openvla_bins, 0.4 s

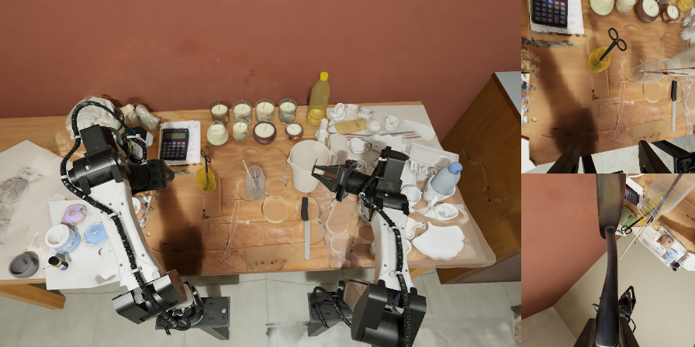R 149 -6 834, -85 -30 43, -20 95 26, 18. L -247 8 791, 28 1 96, 95 -16 -27, 49. Camera 1000, -2 -52 -85

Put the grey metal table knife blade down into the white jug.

136 117 159 83 117 136 0 128 128 128 128 128 128 135
